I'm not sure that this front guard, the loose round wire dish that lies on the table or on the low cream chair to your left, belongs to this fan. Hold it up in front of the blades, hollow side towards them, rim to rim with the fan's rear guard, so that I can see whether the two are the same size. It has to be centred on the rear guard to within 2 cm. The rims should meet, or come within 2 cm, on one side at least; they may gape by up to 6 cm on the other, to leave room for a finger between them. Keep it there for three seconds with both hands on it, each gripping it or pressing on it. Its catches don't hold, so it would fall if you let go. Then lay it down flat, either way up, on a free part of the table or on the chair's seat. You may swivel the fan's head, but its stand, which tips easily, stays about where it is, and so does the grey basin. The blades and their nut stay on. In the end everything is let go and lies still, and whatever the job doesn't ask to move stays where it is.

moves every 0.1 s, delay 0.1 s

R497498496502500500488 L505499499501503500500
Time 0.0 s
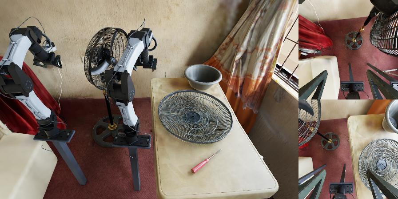C540 R497616452505589546600499491092 L359617465504590544600499493092

R494495493504500500488 L510498498502505501500
R487489482509499499483 L524496494504512502500
R480481474515499499489 L535493490507519502500
R472475464520499499485 L544489485511525503495
R469473459523498500490 L548487481512528503495
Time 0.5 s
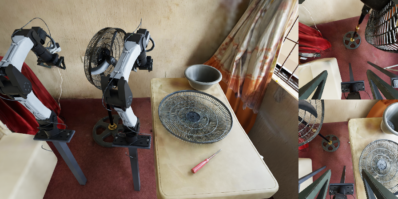C540 R493612446506584554600497493068 L367617463509589545598500480091

R470474455524498501485 L550489478512530502495
R473476454524498501489 L549492478512530502500
R477478453524497502484 L548495477512531501500
R482478451524497503489 L548496476511531501500
R487480451523496504485 L547497477511531501500
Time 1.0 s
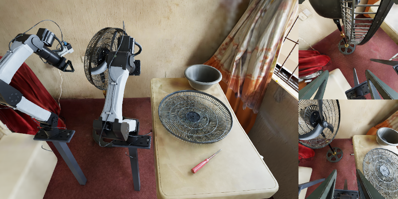C540 R481601425503559581600497499042 L388614455526582551582509443086

R490480451524495505490 L547498479511531500500
R499482454522499505485 L547500482511531500495
R503484458520501505489 L548501483511531501495
R503487467516499504485 L550502486512531501500
R503488471514498503490 L551503488512532502500
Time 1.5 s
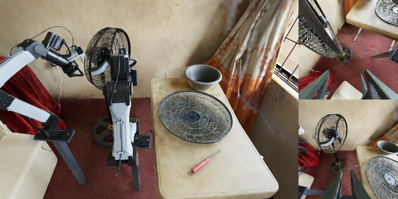C540 R477593405493531595600501507018 L408614448547574548552520417081

R504490479511499502485 L552505492512531503500
R504491484509500502489 L555508494512532504500
R504492489506501502500 L557511495513532504494
R503493493505502502500 L557512495513532505494
R503494494504502502500 L557513494514532505500
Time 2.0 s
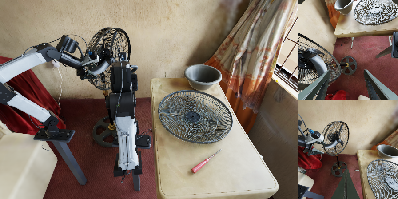C540 R477592400489522597599501511000 L430616447562568539517537409077

R503494494504502502500 L558513495515532504500
R503494494504501501500 L559512494517532502500
R503494494504501501500 L559512493517532502500
R503494494504502501500 L559514491518532501495
R503494494504502501500 L559514491519532500495
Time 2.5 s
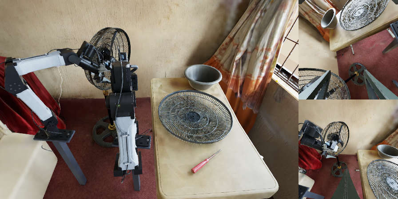C540 R477592400489522597599502511000 L454625447570566525480553418075

R503494494504501501500 L560513490520532499500
R503494494504501501500 L560514489520532498500
R503494494504502501500 L559518487520532497500
R503494494504502501500 L558521486520532497500
R503494494504501501500 L557525483520532496494
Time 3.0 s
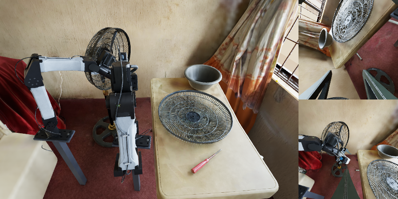C540 R477592400489522597599502511000 L475636446576563514455567441072

R503494494504501501500 L557527482521531495495
R503494494504502501500 L553531481520530495500
R503494494504502501500 L550533480519529495500
R503494494504501501500 L544531481517526495500
R503494494504501501500 L539529482515523494500
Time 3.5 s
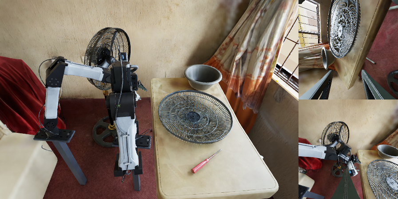C540 R477592400489522597599502511000 L497655441580560499441578481067

R503495494504502501500 L532522484512519494495
R503494494504502501500 L528519486510515495495
R503494494504502501500 L522511488507511495495
R503495494504501501500 L518505490504508496500
R502495494504501501500 L513498492502506496500
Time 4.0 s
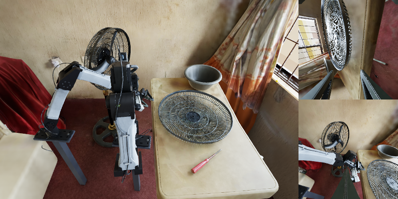C540 R477592399489522597599502511000 L506667437581559493441581502061

R503495494504501501500 L511494494501505496500
R503495495504502501500 L510493495500504496500
R503495495504502501500 L509493495500504497500
R503495495503502501500 L509494495500503497500
R502495495503501501500 L509494495500503497500
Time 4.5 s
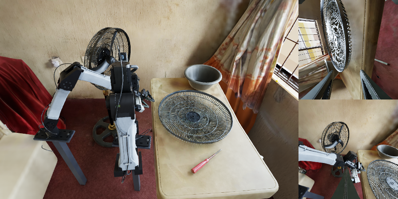C540 R477592399489522597599502511000 L507668437581558492442581505060

R502495495503501501500 L508495495500503497500
R502495495503501501500 L508495495500503497500
R502495495503501501500 L508495495500503498500
R503495495504501501500 L508496495500503498500
R502496496503501501500 L508496495500503498500
R502497497502501501500 L507496495499503498500
R502497498 L507496495499503498500
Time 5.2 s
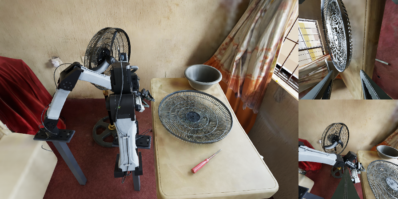C540 R477591399489520597599502511000 L507667437581558492443582505060

R502497498 L507496495499503498500
R502498498 L507496495499503498500
R501499499 L507496495499503498500
R501499499 L506497495499502498500
R501499499 L504499495
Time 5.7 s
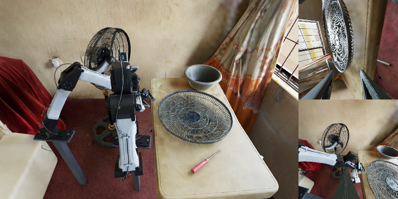C540 R477591398489520597599502510000 L508666436582557491444582505060

R501499499 L503500497
R501499499 L502499499
R501499499
R501499499 L502499500
R501499499 L502499500
L502499500
L502499500
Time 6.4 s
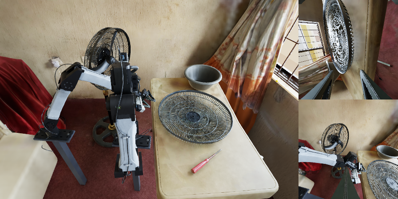C540 R478591398490520598599502510000 L509666435582556490444583506060

L516514495500500493500
L530529490499500488500
L532546486496500491500
L529553487494500497500
L530535493495499499491
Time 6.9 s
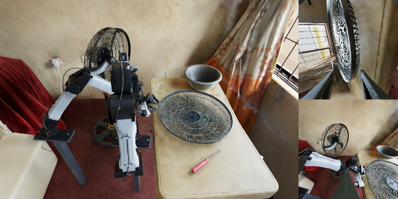C540 R478591398490519598599502510000 L518671434589544490457590509060

L533513498497498498491
L530505499498498499490
L526509498498497501494
L519511500499497502494
L514509502499497502500
